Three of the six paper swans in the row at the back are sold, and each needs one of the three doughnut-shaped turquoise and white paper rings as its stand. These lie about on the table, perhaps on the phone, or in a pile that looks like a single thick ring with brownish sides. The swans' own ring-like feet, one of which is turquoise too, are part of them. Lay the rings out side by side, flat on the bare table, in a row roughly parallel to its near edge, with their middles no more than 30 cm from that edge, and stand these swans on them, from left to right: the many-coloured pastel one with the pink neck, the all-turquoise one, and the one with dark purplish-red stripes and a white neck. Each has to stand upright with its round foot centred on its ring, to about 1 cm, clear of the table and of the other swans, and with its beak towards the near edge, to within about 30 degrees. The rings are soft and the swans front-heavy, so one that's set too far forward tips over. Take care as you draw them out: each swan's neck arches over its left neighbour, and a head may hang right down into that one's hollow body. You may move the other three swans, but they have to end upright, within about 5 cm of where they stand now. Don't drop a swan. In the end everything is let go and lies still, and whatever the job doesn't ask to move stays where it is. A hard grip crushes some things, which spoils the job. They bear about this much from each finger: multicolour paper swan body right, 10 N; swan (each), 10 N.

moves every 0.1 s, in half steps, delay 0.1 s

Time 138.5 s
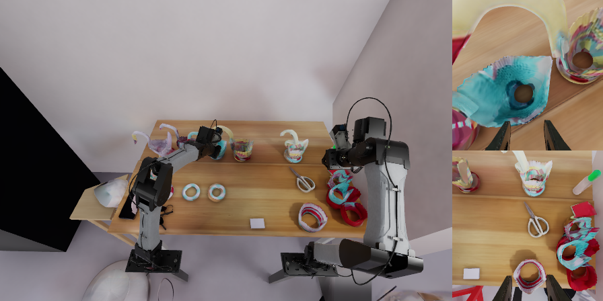C551 R591639355499586551600500502036 L485693413530573561585509448036

L543480512506532494500
L530462509508520492500
L523456513510514491500
L519460511508510490500
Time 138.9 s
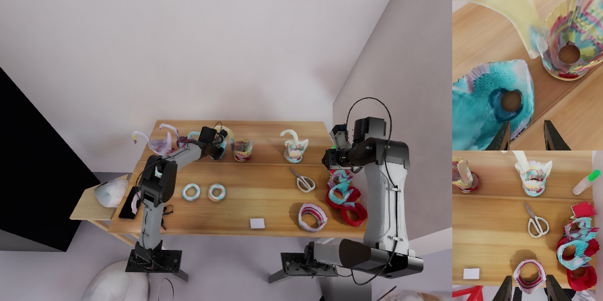C551 R591639355499586551600500502036 L489697413537575555577509437036

L517462511508508490500
L515466511508506492500
L510474508506504494500
L504482506
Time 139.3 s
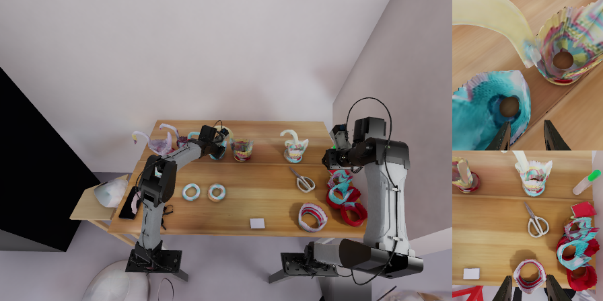C551 R591639355499586551600500502036 L491694414541573555575508434036

L502488504
L500492502
L500492502
L500494500
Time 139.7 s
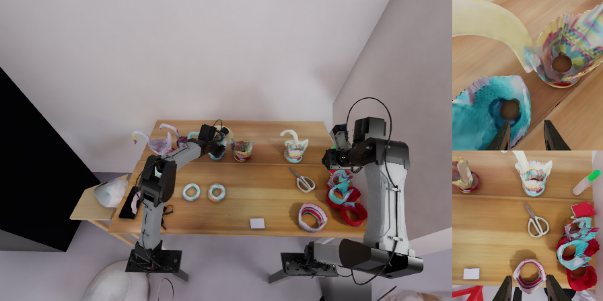C551 R591639355499586551600500502036 L492693415542572556575508434036

L500494500
L500494500
L500494500
L500496500
L500494500
L500496500
L500496500
L500496500
L500496500
L500496500
L500496500
L500496500
L502504504
L502514506500500502500
L506526510
L507538512
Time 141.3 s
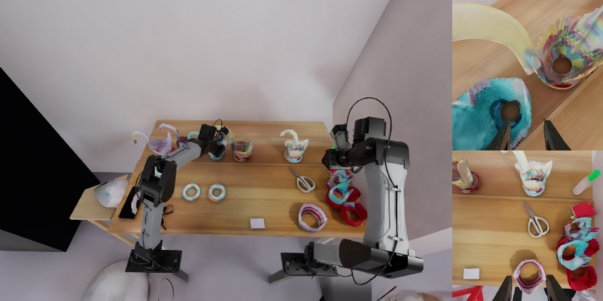C551 R591639355499586551600500502036 L492692415542571557575508434036

L509554516
L511576515492500504500
L511588511488500505500
L510588508488500505500
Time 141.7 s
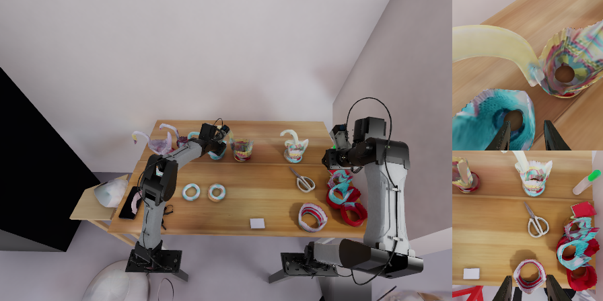C551 R591639355499586551600500502036 L493693418543568559575509434036

L510570508492500504500
L508558508494500504500
L506552502494500504500
L504550500492500504500
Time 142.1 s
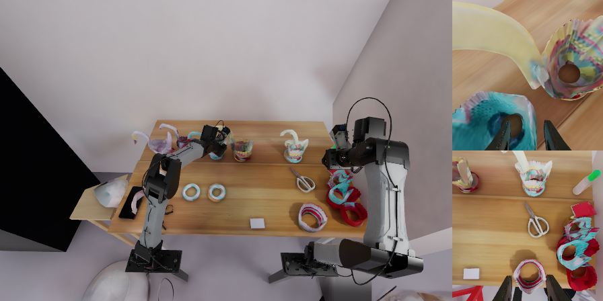C551 R591639355499586551600500502036 L494696420543568559575509434036

L502552496492500504500
L500554496490500504500
L500556494490500506500
L500556494490500506500
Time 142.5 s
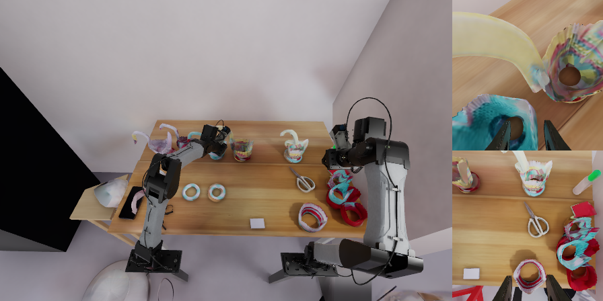C551 R591639355499586551600500502036 L494696421544568559575509434036

L500548494492500504500
L500528496494500502500
L500510496
L500504498
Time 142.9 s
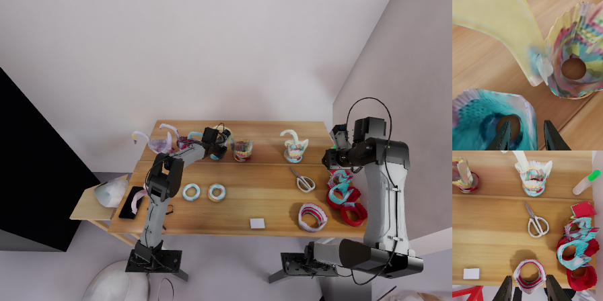C551 R591639355499586551600500502036 L494702421542571557575508434036

L500504498
L500504498
L500504498
L500504498
L500504498
L500504498
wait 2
L500502498500500502473
L500502498500500502473
L502502498500500500488
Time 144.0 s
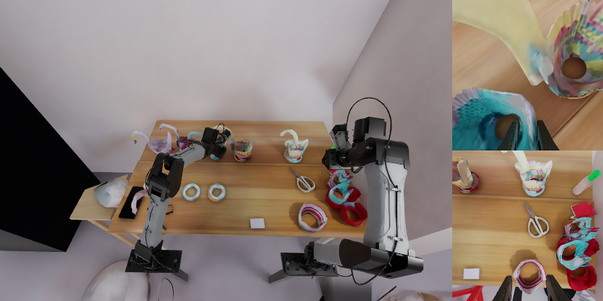C551 R591639355499586551600500502036 L494703420542571556575508434016

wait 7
L502486502502500500500
L502470504504500498500
L502468498
L500466490502500500500
L499464486
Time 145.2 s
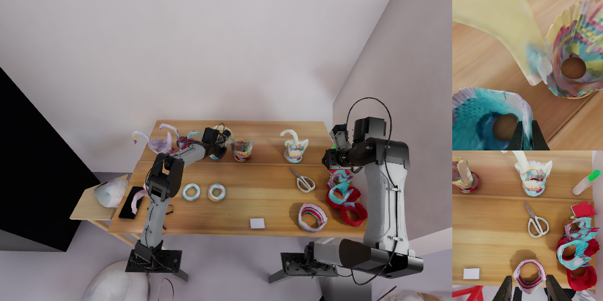C551 R591639355499586551600500502036 L494703420542571556575508434010

L497460482
L495458480
L493456480500500498500
L495456484
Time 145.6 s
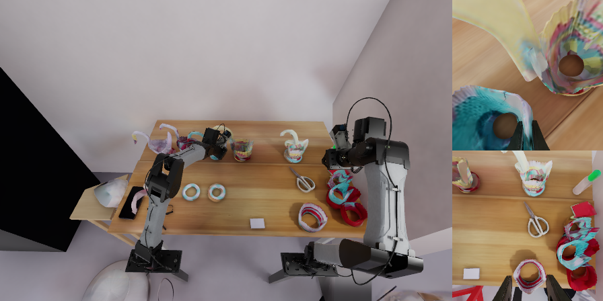C551 R591639355499586551600500502036 L494703419541572556575508434010

L494456490
L496456494
L496456494
L496456494
L496456494
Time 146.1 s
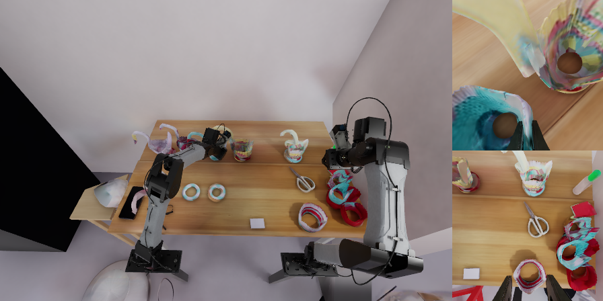C551 R591639355499586551600500502036 L494703418541573555575507434010

L498458498506500496500
L500464502506500498500
L498480502
L498496500
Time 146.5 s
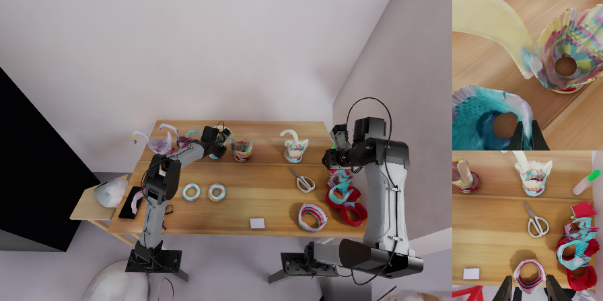C551 R591639355499586551600500502036 L494697417542571556575508435010

hold
hold
L507500478500498500500
L516498457498494502500
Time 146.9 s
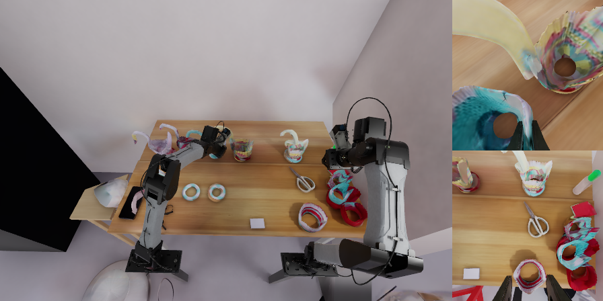C551 R591639355499586551600500502036 L494697417542572556575508435010

L521490439498482500500
L521476437502470498500
L499468442504454496500
L476466451504440496500
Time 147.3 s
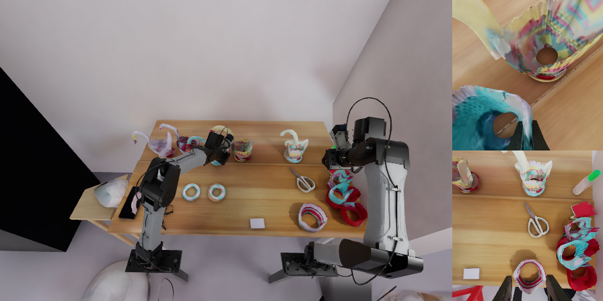C551 R591639355499586551600500502036 L498696405537573557579507439010

L450468463504428496500
L433472471506422496500
L421476472504420496500
L413476470504418496500
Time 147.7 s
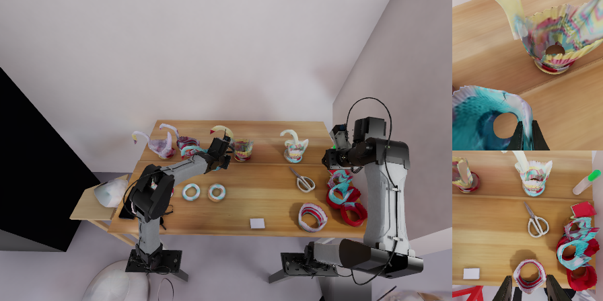C551 R591639355499586551600500502036 L493691396520572566593507465010

L414474466506418496500
L414470462508420496500
L418474458508420496500
L420478456510422494500
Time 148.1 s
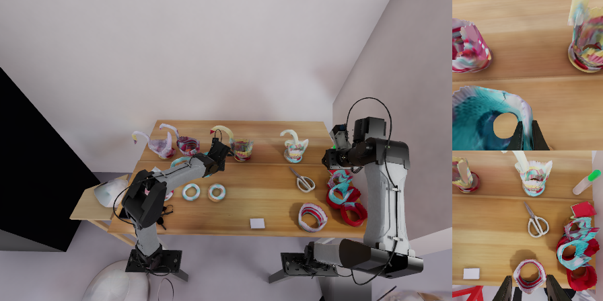C551 R591639355499586551600500502036 L480687387491574566600507505010

L426490460510420496500
L430496467512420497500
L437504477514422497500
L446508489518422497500
